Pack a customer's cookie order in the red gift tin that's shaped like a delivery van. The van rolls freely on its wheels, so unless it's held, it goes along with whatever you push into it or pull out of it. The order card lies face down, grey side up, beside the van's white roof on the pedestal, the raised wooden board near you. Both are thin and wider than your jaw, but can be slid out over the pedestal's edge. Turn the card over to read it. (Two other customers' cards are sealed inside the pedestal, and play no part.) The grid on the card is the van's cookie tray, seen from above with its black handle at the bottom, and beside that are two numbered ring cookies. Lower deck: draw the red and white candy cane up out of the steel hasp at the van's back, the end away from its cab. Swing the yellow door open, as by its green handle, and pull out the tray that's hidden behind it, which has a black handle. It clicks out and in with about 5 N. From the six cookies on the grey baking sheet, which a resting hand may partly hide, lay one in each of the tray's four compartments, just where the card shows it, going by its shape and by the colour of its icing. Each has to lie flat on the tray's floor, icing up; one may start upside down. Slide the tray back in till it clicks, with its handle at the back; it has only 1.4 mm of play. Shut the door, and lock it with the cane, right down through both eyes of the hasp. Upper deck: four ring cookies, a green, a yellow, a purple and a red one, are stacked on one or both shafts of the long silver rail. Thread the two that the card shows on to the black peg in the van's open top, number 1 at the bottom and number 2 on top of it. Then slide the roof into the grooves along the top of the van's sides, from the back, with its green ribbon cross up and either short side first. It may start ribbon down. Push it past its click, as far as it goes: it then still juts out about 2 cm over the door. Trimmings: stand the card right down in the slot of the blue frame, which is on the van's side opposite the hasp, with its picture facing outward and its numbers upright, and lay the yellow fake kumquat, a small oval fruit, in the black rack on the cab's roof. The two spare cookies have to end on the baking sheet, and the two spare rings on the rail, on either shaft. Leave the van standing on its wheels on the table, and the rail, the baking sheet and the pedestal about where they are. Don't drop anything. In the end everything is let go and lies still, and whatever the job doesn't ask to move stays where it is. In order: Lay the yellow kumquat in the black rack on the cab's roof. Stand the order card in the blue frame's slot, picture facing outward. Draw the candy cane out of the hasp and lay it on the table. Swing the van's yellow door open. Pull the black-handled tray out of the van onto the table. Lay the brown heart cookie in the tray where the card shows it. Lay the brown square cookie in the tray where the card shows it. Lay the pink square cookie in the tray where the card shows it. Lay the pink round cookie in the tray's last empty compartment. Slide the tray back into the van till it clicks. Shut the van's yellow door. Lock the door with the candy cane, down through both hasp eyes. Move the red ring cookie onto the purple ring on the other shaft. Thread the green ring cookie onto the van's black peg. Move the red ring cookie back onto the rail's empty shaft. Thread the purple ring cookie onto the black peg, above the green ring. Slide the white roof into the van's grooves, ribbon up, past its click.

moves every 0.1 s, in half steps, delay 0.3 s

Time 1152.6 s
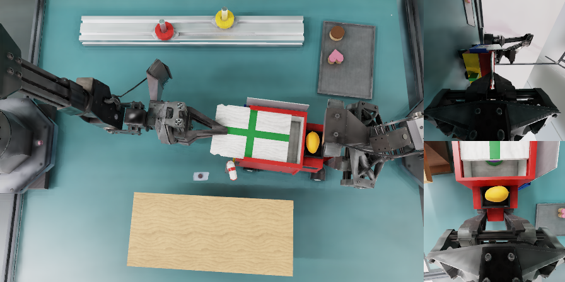C577 R547694288459591506515500599040 L499676295599499489499400498002

L524500496
L524500496
L527498496
L527500496
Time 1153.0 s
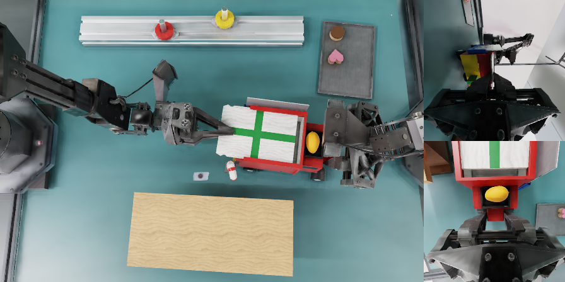C577 R547694288459591506515500599040 L502676295599499489499400498002

L523500498
L525500497
L500500500
R496498500 L500500500
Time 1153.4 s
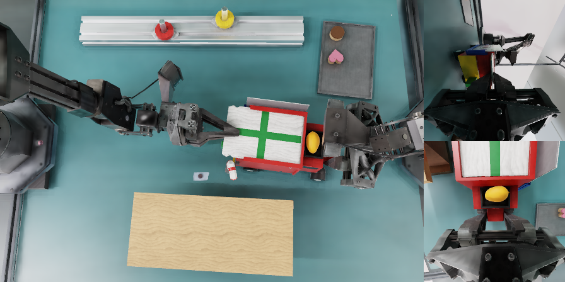C577 R548694288460591506515500599040 L504676294599499489499400498002

R494498501
hold
R496498500
R496500500 L501502498500500500521
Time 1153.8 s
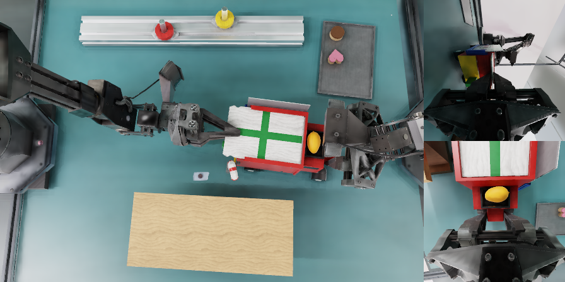C577 R548694288460591506515500599040 L504676294599499489498400498002

R496498500 L501502498500500500521
L503500499500500500515
L503496499
L504496498
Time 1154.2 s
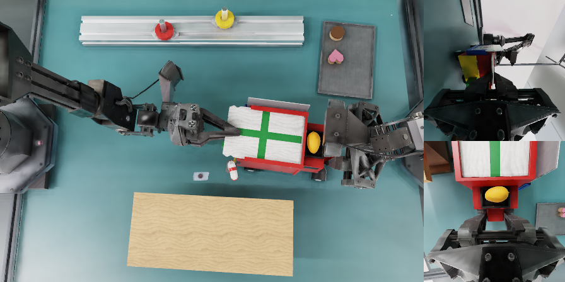C577 R548694288460591506515500599040 L504677294599499489499400498013

L504494498
L503496499
L503494499
L503494499
L503494499
L503494499
R497498501500500500519 L473494502
R498500499500500500519 L444494509
R498500499500500500515 L440496509
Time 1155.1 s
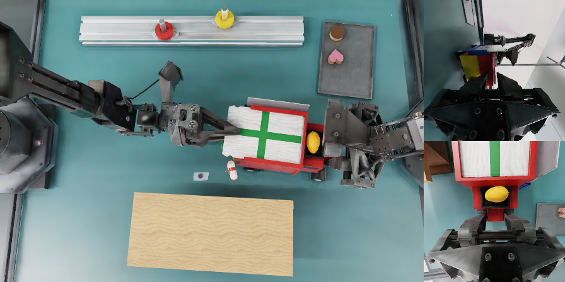C577 R548694288460591506515500599040 L504677294599499490499400498021

L438480515
L438466515
L434448515
R497496498 L434440515
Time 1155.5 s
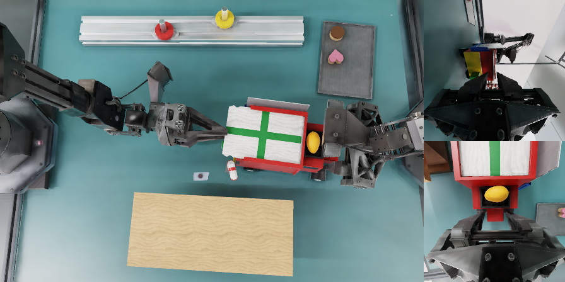C577 R548694289460591506514499599058 L496677295599499489499400499021

L440444512
R508476498 L459470509
R520456498 L478492505
R527442496 L486504503
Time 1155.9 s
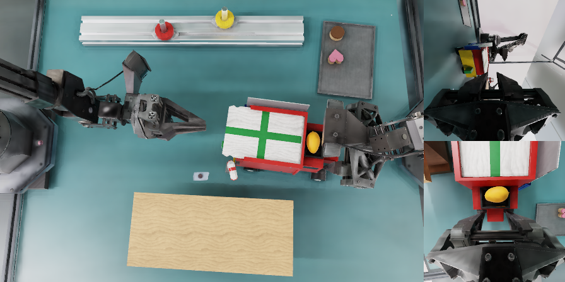C577 R548694288460591506514499599058 L488668296599498489498400498021

R527442491 L491504504
R520458491 L491504504
R519466493 L492504505
R518470495 L493504503
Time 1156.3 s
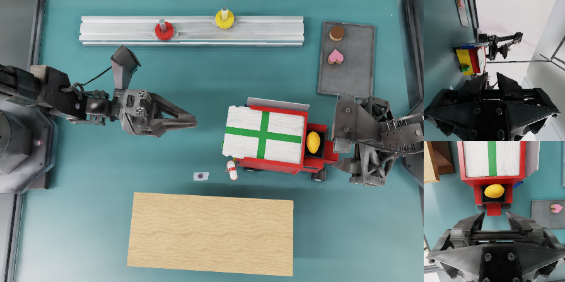C577 R551686289460591507516499599058 L485665297599498489497400498021

R519472493 L496502502
R516476494
R512480493
R509482494
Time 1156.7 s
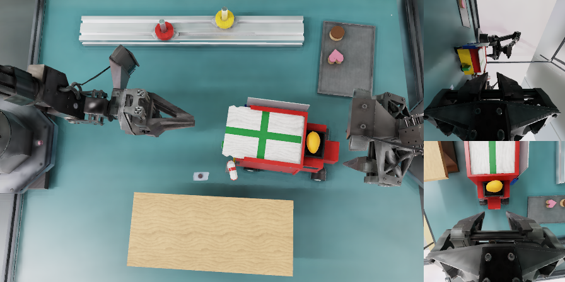C577 R555681288460591507516499599058 L484666297599499489498400498021

R509484494
R509484496
R509484496
R505488496
